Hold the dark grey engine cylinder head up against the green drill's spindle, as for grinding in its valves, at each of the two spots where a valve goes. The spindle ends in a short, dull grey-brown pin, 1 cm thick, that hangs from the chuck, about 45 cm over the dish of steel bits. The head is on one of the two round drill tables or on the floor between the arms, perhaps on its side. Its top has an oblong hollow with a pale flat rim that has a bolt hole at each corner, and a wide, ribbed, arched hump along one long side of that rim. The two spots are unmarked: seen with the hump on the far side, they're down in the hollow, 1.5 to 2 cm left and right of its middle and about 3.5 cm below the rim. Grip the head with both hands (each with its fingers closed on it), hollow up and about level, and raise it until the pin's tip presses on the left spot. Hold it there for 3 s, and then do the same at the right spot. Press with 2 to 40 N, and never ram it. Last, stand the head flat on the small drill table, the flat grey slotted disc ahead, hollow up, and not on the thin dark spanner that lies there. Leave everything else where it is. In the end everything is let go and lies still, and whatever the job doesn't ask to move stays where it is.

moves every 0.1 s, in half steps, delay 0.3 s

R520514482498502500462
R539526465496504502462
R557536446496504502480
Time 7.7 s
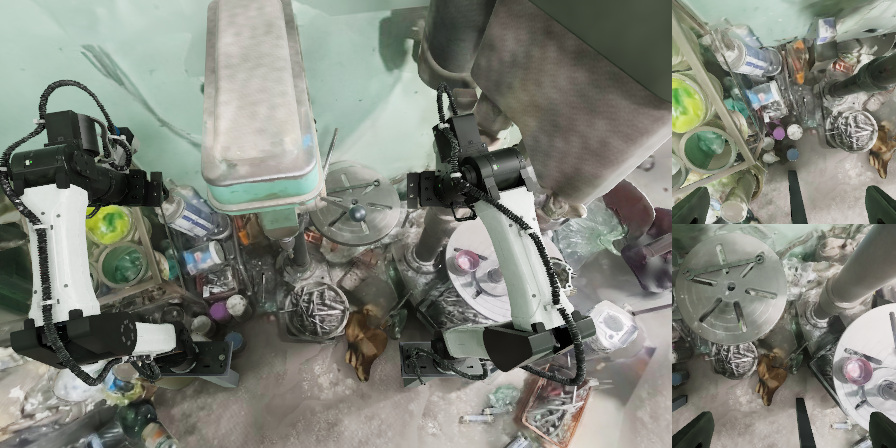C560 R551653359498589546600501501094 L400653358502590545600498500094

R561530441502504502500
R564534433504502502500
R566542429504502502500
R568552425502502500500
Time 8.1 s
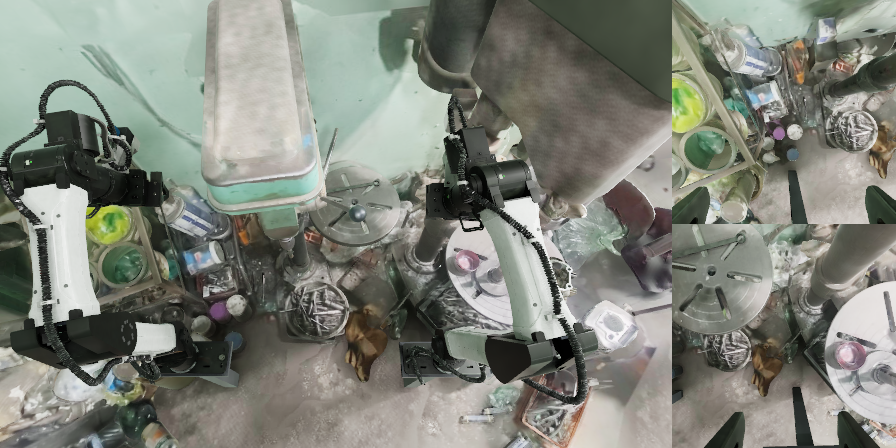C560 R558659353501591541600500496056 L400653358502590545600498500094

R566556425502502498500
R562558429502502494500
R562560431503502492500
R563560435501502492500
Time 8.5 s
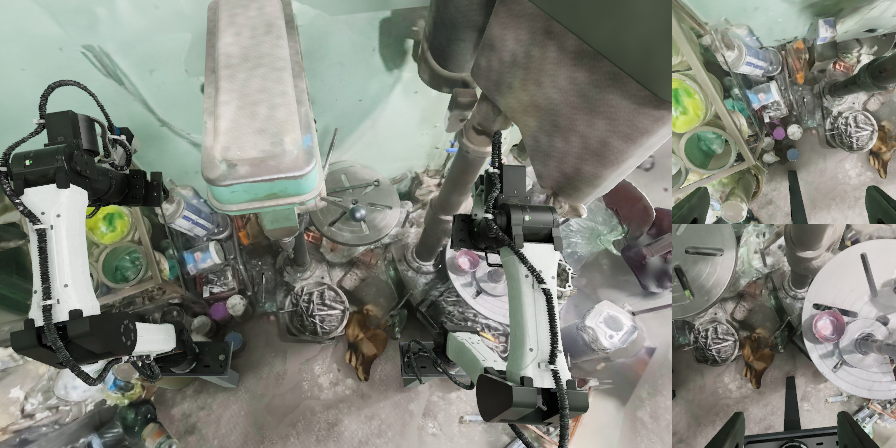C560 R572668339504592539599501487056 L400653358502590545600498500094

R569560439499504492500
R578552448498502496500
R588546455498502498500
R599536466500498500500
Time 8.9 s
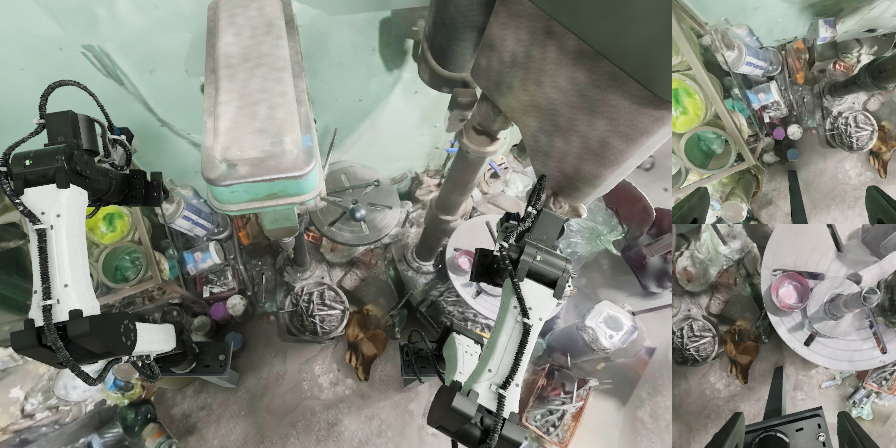C560 R584679325512593535596498473056 L400653358502590545600498500094

R606532475500494502500
R615528491500490504500
R622520502500490502500
R631510523498486498500
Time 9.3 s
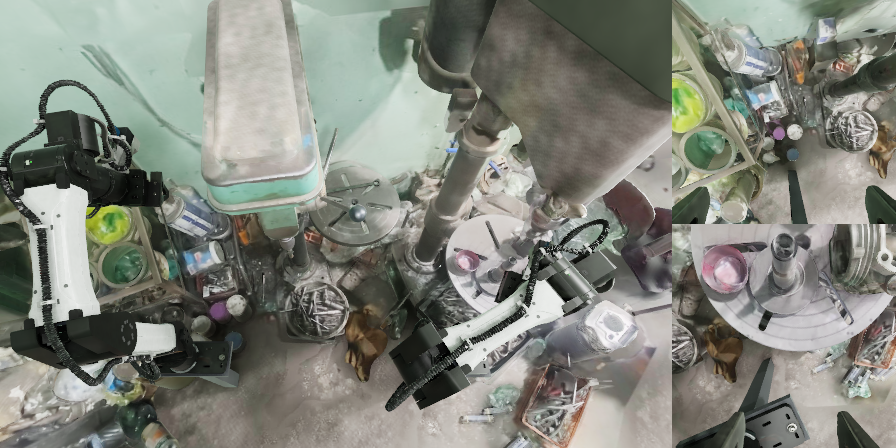C560 R602688314514595528591499458056 L400653358502590545600498500094

R636504535496486494500
R621508540493488493500
R603516536488490495500
R570522530490490495500
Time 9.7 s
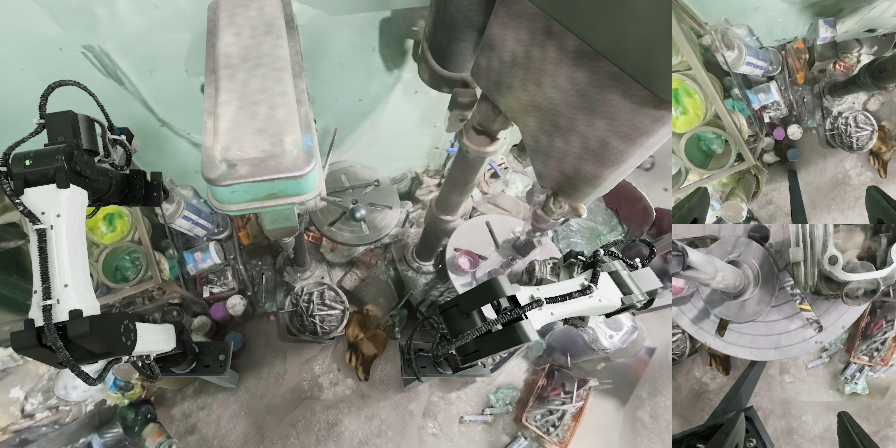C560 R621694315505597524592505461056 L400653358502590545600498500094

R548522524492492495500
R525512512494494496500
R515500509496496496500
R511492507
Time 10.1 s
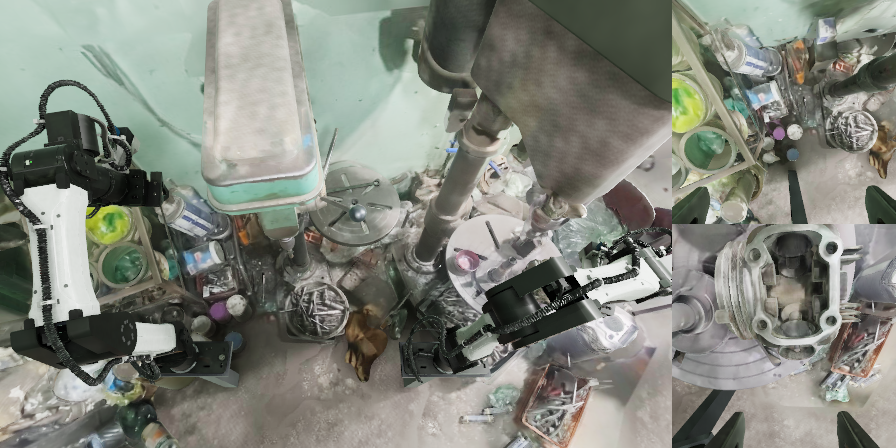C560 R634699319505598521593503464056 L400653358502590545600498500094

R507492507
R505492506
R505492506
R505492506
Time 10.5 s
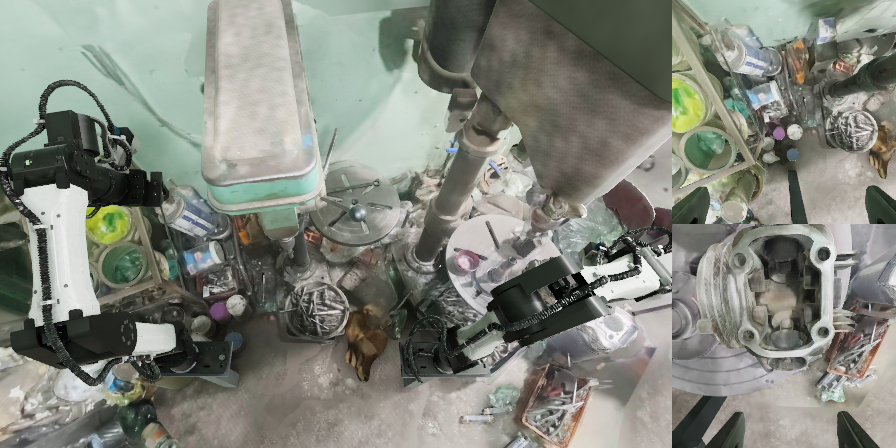C560 R636700320505598519593502464056 L400653358502590545600498500094

R506492504
R504492504
R504492506
R504492506
R504492504
R504492504
R504492506
R504492504
R504492504
R504492504
R506492504
R504492506
R502494504
R500498504
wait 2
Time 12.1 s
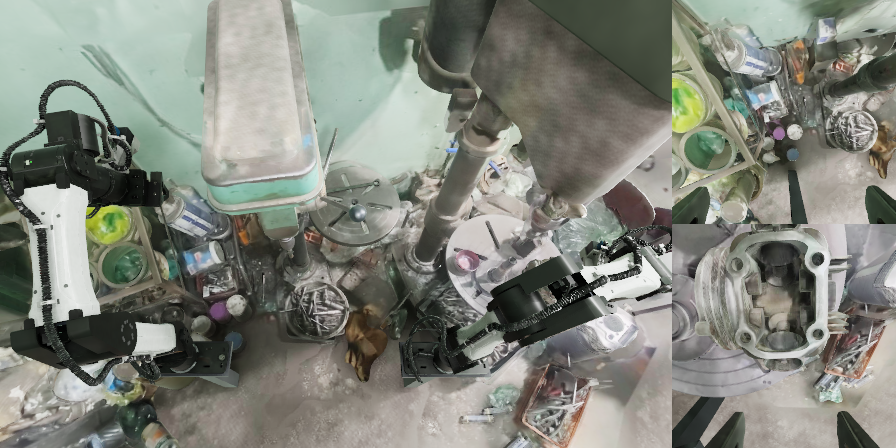C560 R636700320506598519594501465056 L400653358502590544600498500094

hold
hold
hold
hold
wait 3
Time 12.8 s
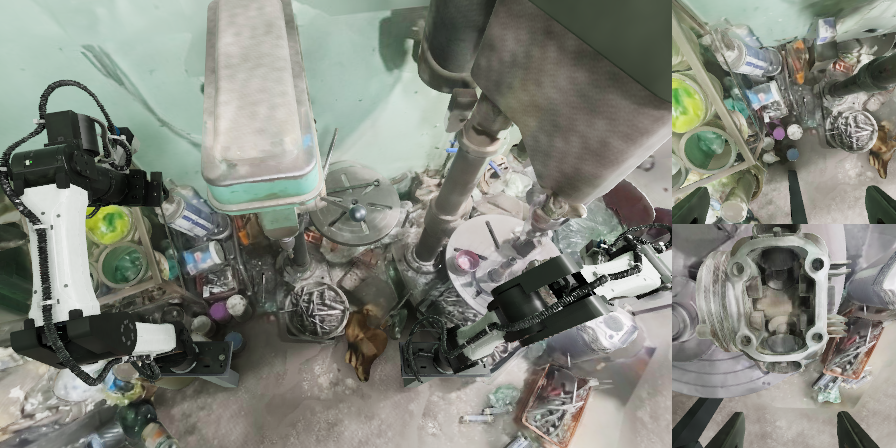C560 R637700321507598519594500465056 L400653358502590544600498500094

R498512504502498500500
R493524507
R493528507
R492530505
R494526504
R496524502
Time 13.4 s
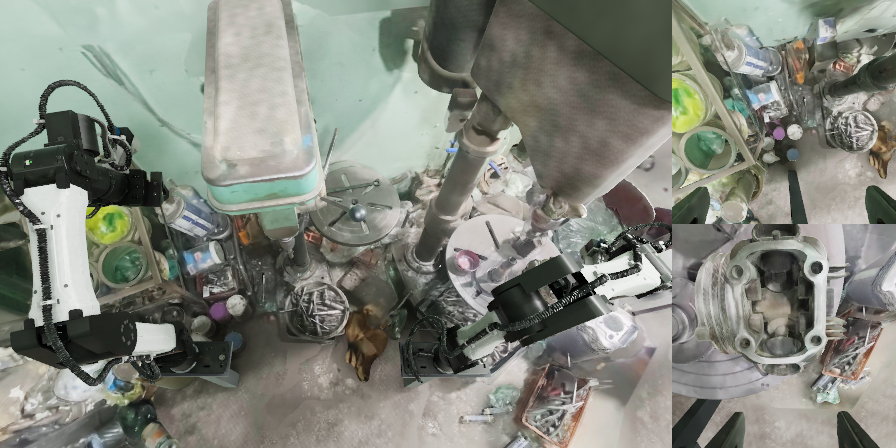C560 R637700321507598519594500466056 L400653358502590544600498500094

R492520501
R492518501
R490516501
R490516499
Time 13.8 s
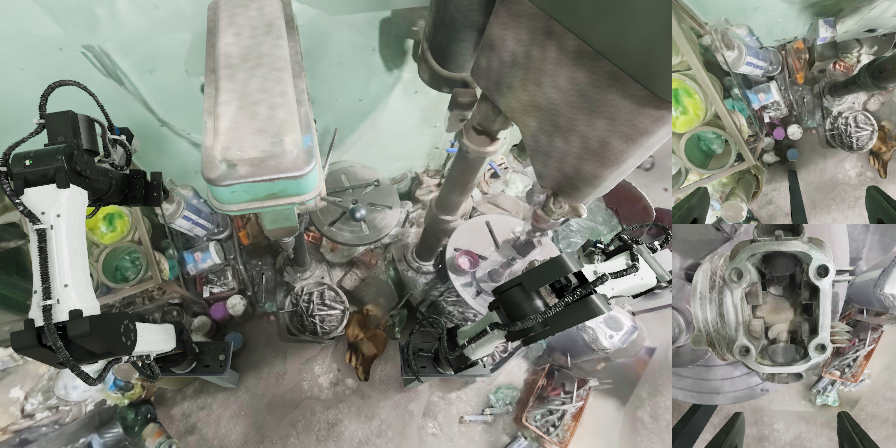C560 R637702322507598519594500467056 L400653358502590544600498500094

R490516499
R490516497
R490516499
R490516499
R490516499
R490516497
R490516497
R492512499
R494510500
R494510500
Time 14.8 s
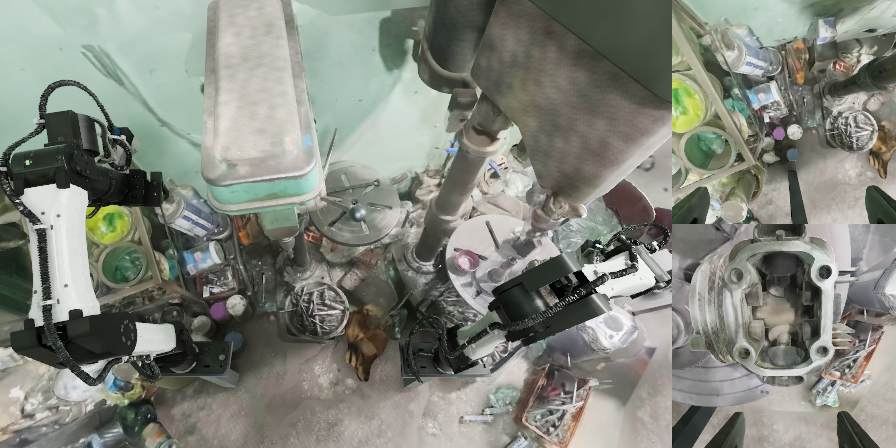C560 R637703322507598519594500467056 L400653358502590544600498500094

R494510500
R494510500
R494510500
R494508500
R496504500
hold
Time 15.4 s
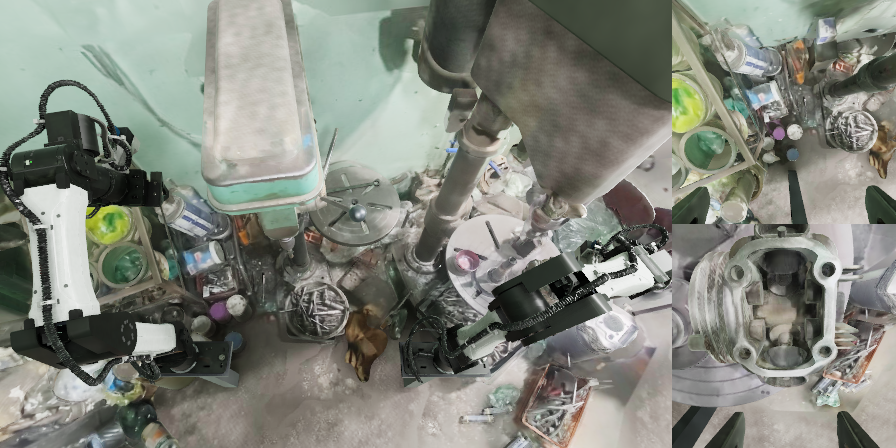C560 R636703322507598519594500467056 L400653358502590544600498500094

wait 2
R500506502502500500500
R500510504
R502514506
R504516506502498500500
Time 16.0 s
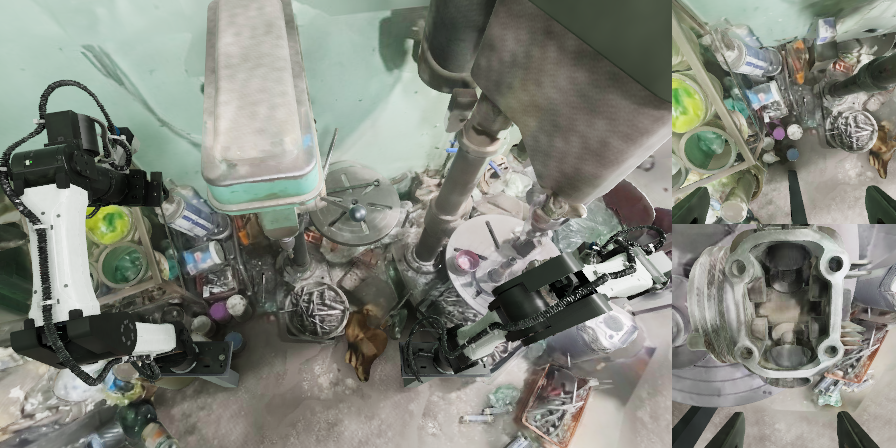C560 R636704321506598519594501467056 L400653358502590544600498500094

R503518508
R501514508
R501512508
R503512510
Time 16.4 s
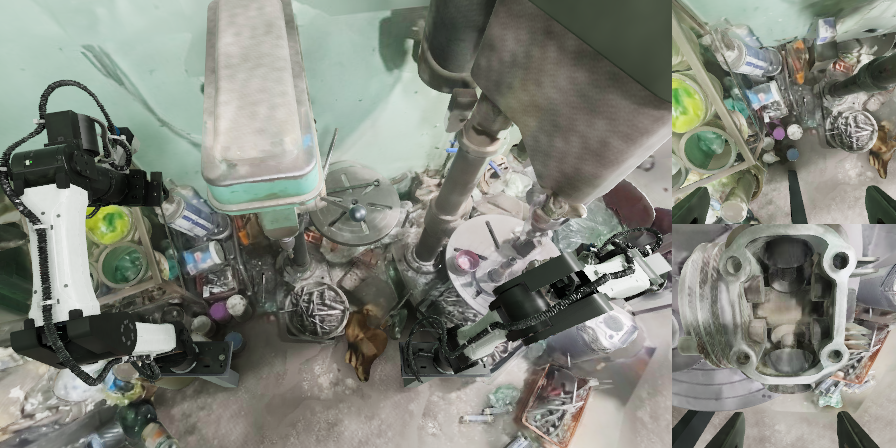C560 R636707322506598519594501467056 L400653358502590544600498500094

R503516510
R501514508
R501514508
R501514510502498498500
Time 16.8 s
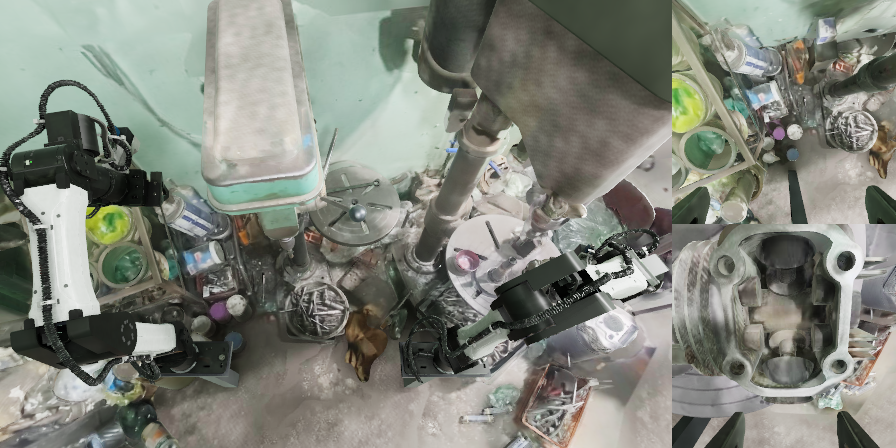C560 R636709322506598519594501467056 L400653358502590544600498500094

R501512510
R501512508
R504508506
R502506506
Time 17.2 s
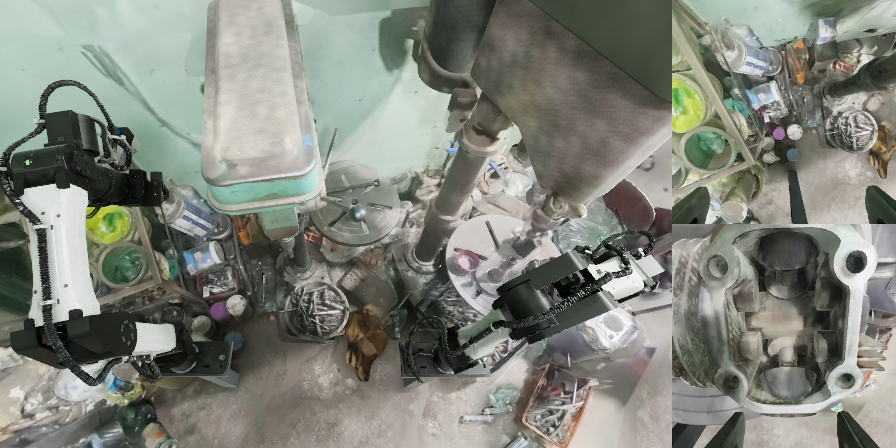C560 R636711322506598519595500468056 L400653358502590544600498500094

R500504506
R500502504
R500502504
R500502504
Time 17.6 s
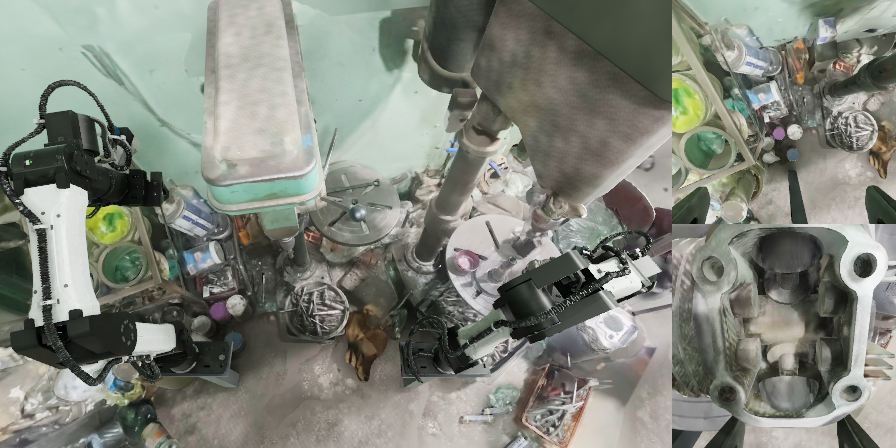C560 R636712323507598519595500468056 L400653358502590544600498500094

R500502504
R498502504
R498502504
R498500504
R498500504
R498500504
R498500504
R498500504
R498500504
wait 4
R500500500500498500460
R500500500500500500460
R500500500500500500475
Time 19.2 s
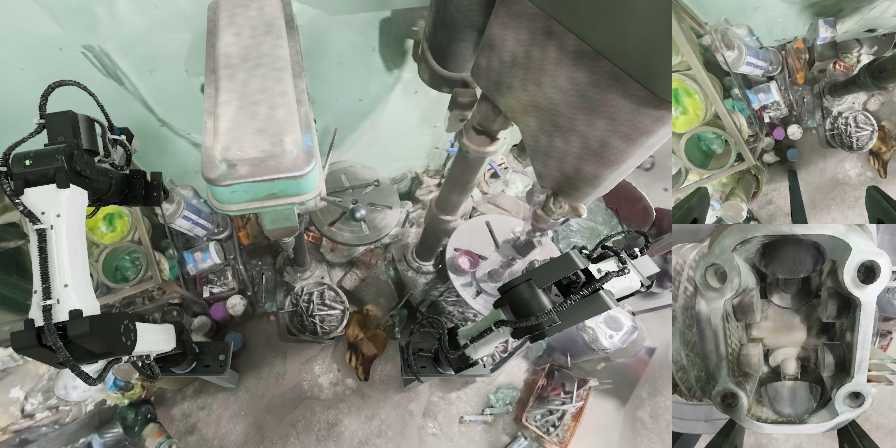C560 R636713323506598520595500468056 L400653358502590544600498500094

R500500500500500500480
R500500500500500500480
R500500500500500500480
R507476507504500496490
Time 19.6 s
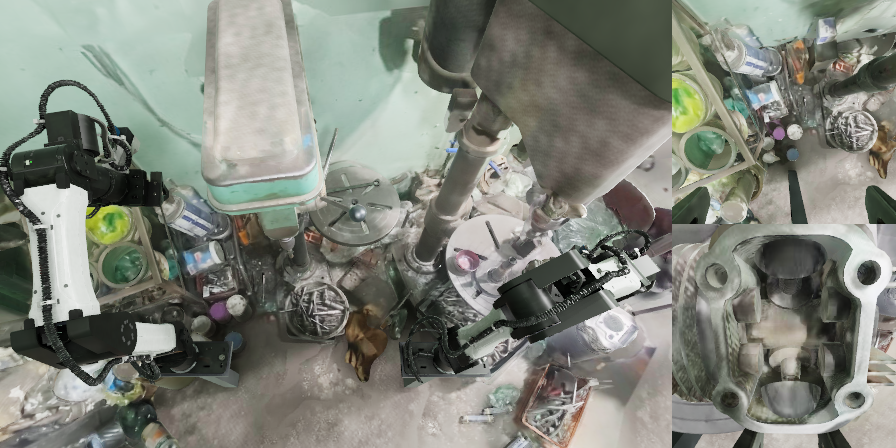C560 R636713323506598520595500468033 L400653358502590544600498500094

R515454515509500493490
R520438520513500489490
R530424528517500483490
R534406531520500480490
R537388533522500474490
R528378524523506470490
R515372513521512468490
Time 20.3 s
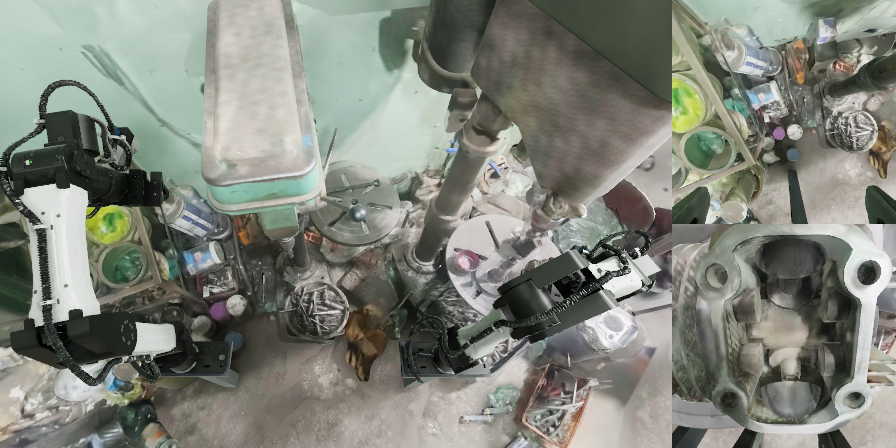C560 R635712323504598519595502468033 L400653358502590544600498500094

R491370493515520467490
R474376476509526467490
R453382458501534466490
R434392447497538468490
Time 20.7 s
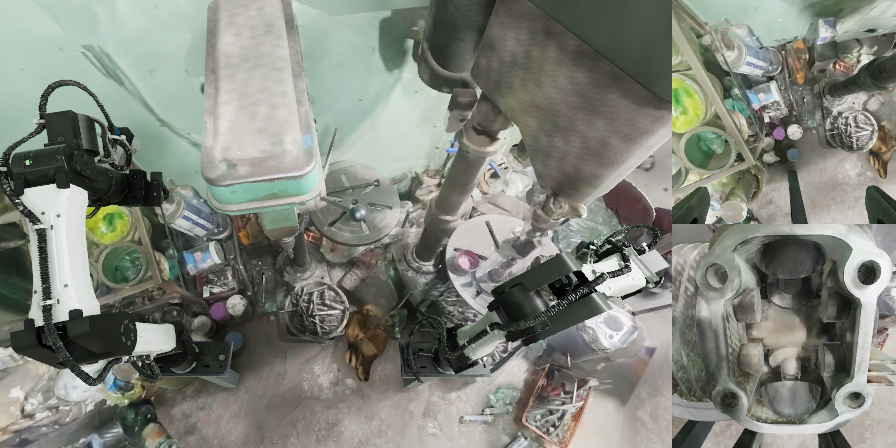C560 R636705323509597521593499464033 L400653358502590544600498500094

R420400441492540471490
R414404443490538471490
R408414452492532473490
R399426460494526475490
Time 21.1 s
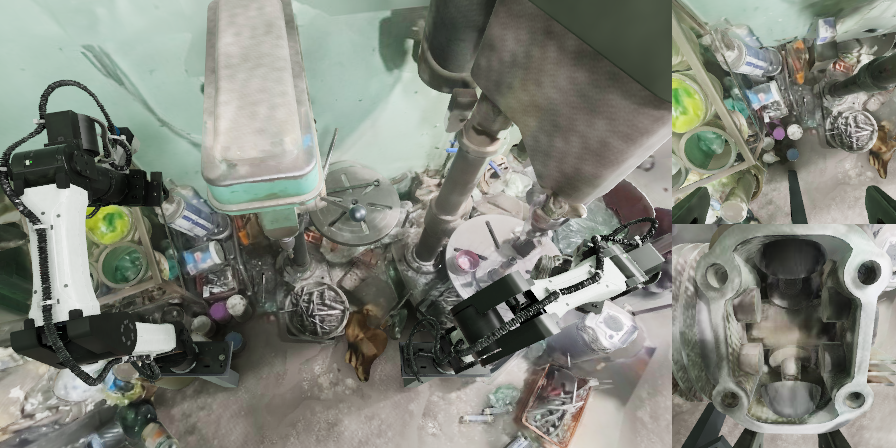C560 R625692317521597515587489451033 L400653358502590544600498500094

R389448479499514486490 L510516497502510496500
R382466494504504494490 L522532496505520492500
R382484515508494503490 L535544493509530489500
R385496527511490509490 L539536495517534487500
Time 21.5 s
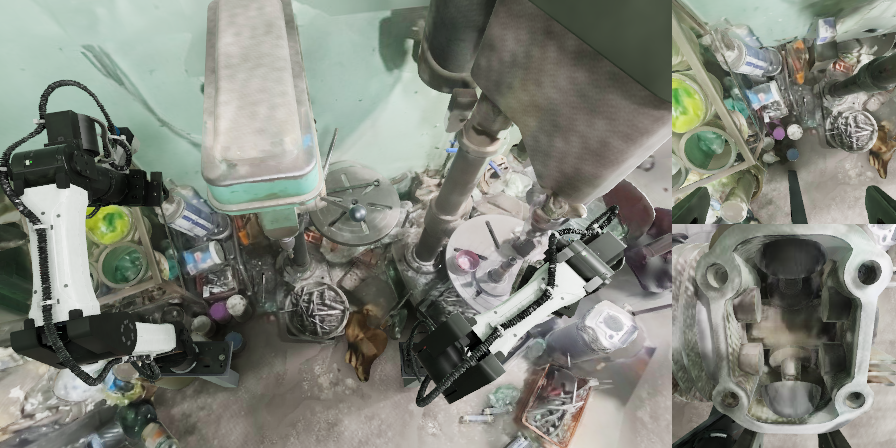C560 R604683312527596506582481447033 L400654358502590544600498500094

R391502531511490511490 L544534498525540484500
R393504535511492511490 L548538500528546482500
R389504533511494511490 L554546502530550480500
R387506529511498511490 L556546505532552480500
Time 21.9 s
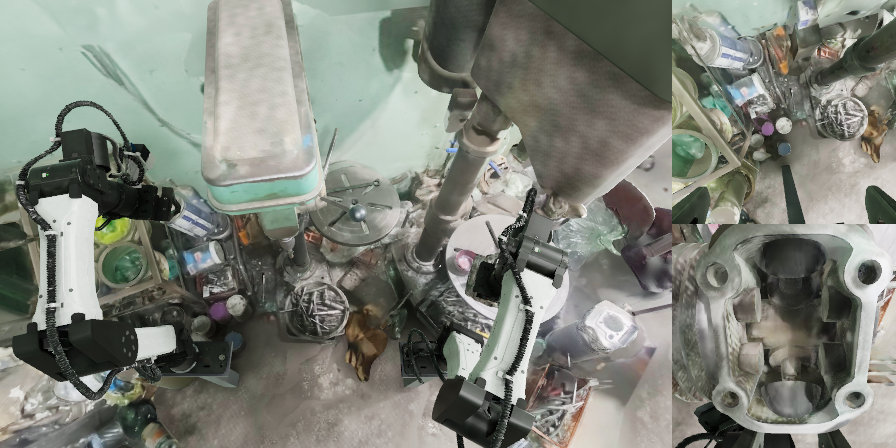C560 R581685316515599507593489465033 L406665355515590542599490487094

R390510523511502507490 L558546503534552481500
R390512525514506505490 L558542503538552479500
R387514529520508506490 L558542501540552479500
R383514535524510506490 L558542499540550479500
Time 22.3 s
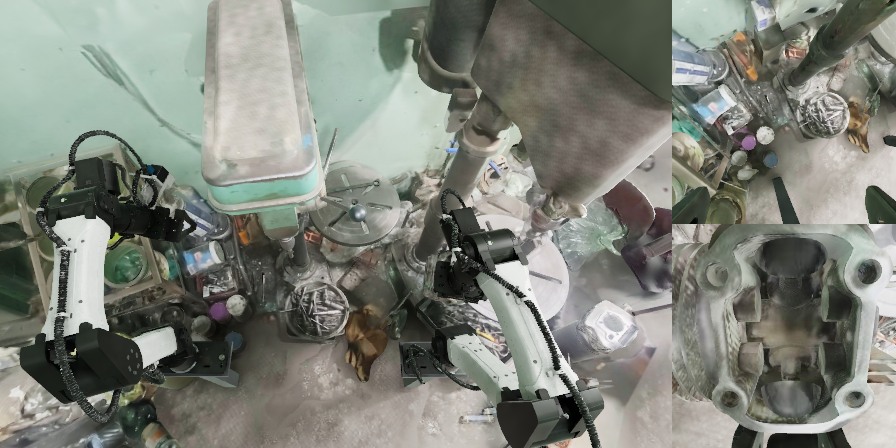C560 R562689317507600504598494481033 L412675352531585542593481469094

R381518532527512508490 L558542497542550477500
R379520528529512508490 L559542495542550477500
R377520526529514508490 L559542493544548475500
R379522526529514508490 L559542493544548475500
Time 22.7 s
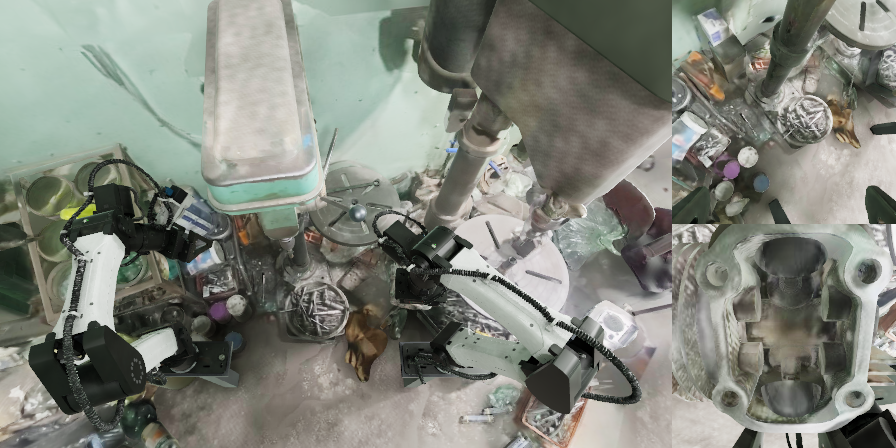C560 R541696316508600502599492490033 L421689349552575541580475445094

R379520530531516509490 L559544489544546475500
R373512534533514511490 L559546487542546475500
R364506539533514513490 L560546481544546473500
R360506543535514515490 L562546479544546473500
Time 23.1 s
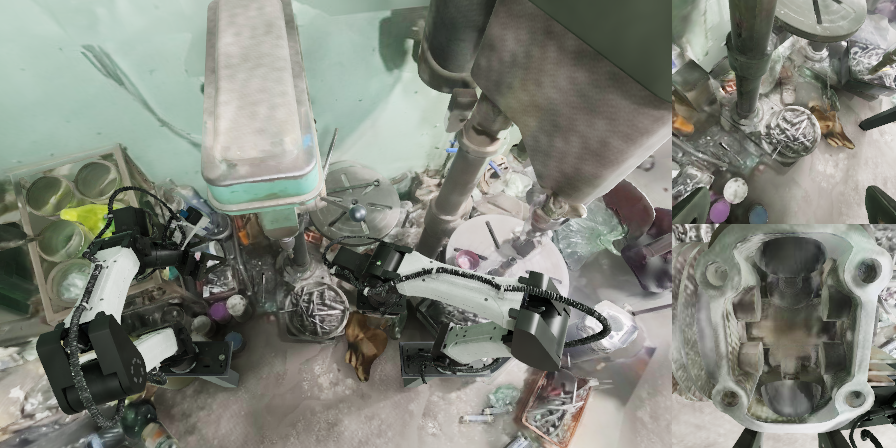C560 R523706312511599502599490490033 L429700346568563538564475427094

R364508541533514513490 L563546471546546474500
R368510540531514511490 L563544469548546474500
R371510536529514510490 L563538467548546474500
R373510536531514511490 L565534467546546474500
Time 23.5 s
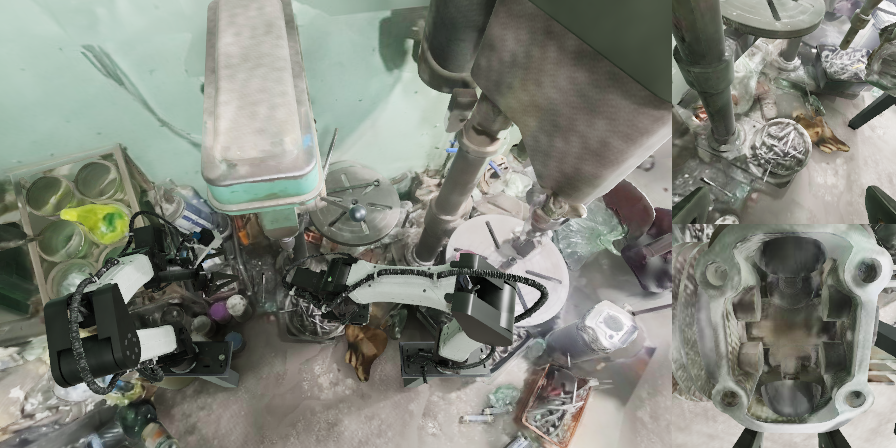C560 R504715311510599505599490487033 L437712341581550530545479413094

R385502537531512513490 L564518475540544477500
R397496538531512513490 L562508483532542482500
R419484540529510510490 L549494490523534486500
R434474543529508508490 L541492495515526487500
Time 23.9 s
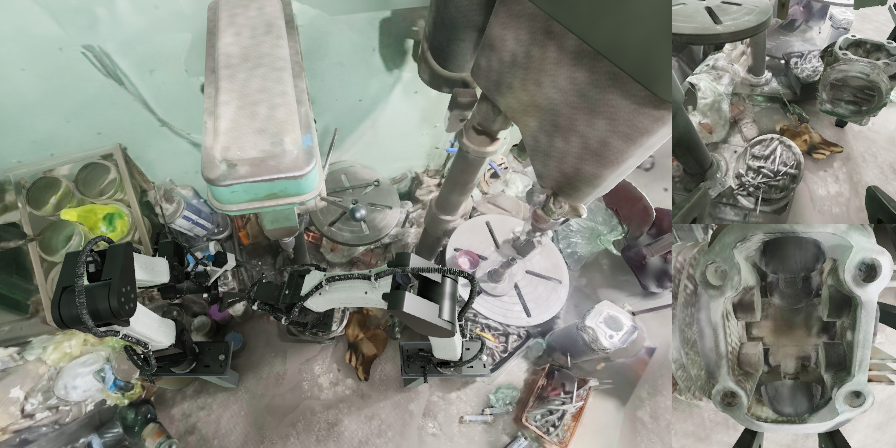C560 R487723310510599507598491482033 L445721335590540519526487404094

R458464543530506506490 L524486502511514489500
R477458542528504506490 L516486501507508489500
R486454543528502504490 L508484501503504490500
R488454543526502504490 L508486499499504490500
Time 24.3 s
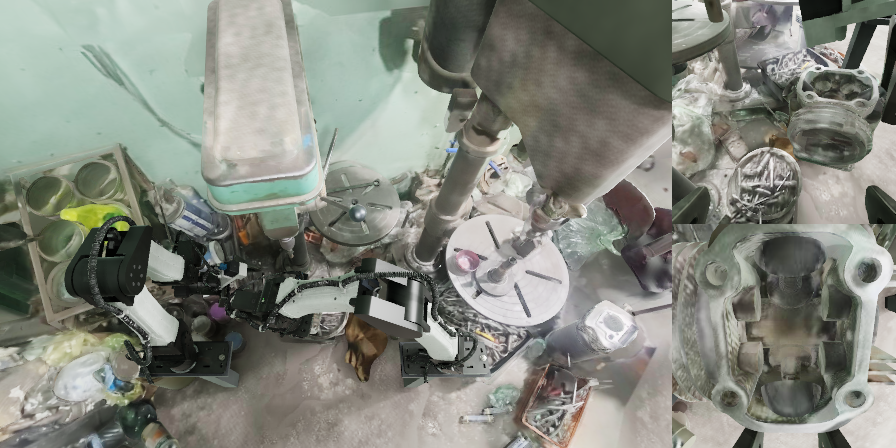C560 R475728309508599508598494479033 L452723333593536507509496400094

R488454543526502504490 L508486497499504490500
R489454541526502504490 L508486497499504490500
R489454541526500504490 L508486497499504490500
R489454541526500504490 L508486497499504490500
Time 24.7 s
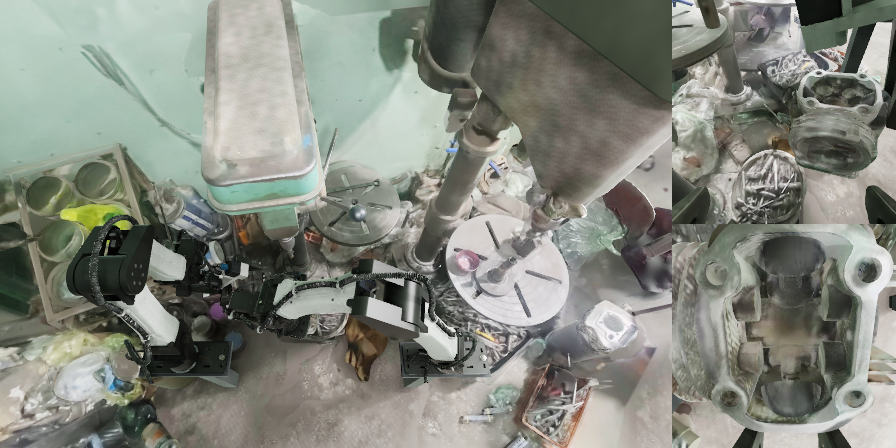C560 R475729309507599509597495477033 L452723334593536507507499400094

R489454541526500504490 L508486497499504490500
R489454541526500504490 L506488496499504492500
R488454543526500504490 L504492496498502494500
R489454541526500504490 L502496494
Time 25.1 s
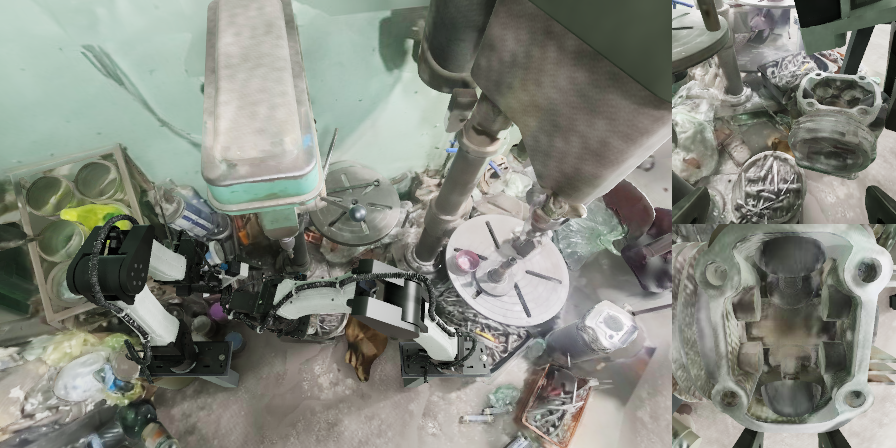C560 R475729309507599509597495477033 L452723334594534506507499400094

R489454541526500504490 L503498492
R489454541526500504490 L501500492
R489454541526500504490 L501500492
R489454541526500504490 L500500494
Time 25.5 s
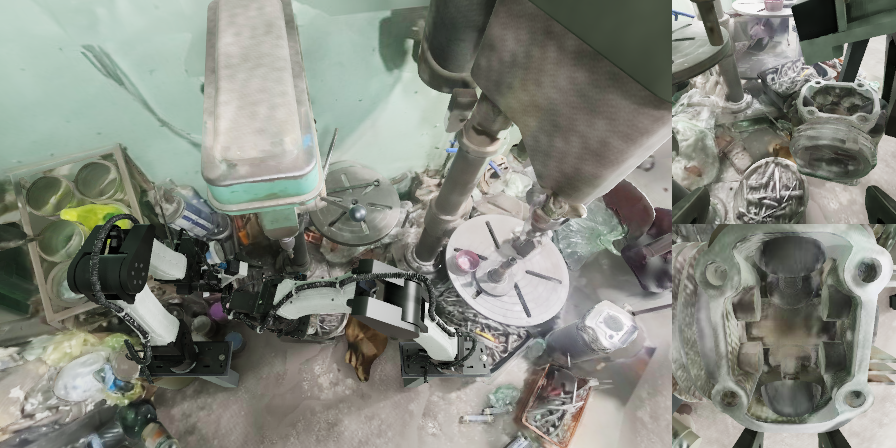C560 R475729309507599509597495477033 L453722334595532506506500400094

R491456539524500504490 L500500494
R495462534520500502490 L500500494
R504470526516500499490 L500500494
R510474523514500497490 L500500494
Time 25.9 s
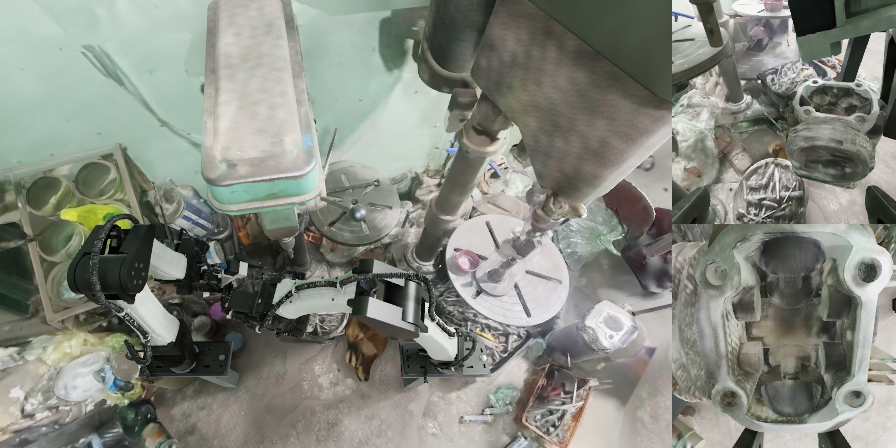C560 R473727310506599512597497477033 L453721334595532506506500400094

R510476521514500497490 L500500494
R508476521514500497490 L500502494
R508476521514500499490 L500502494
R506476521512500499490 L500502494
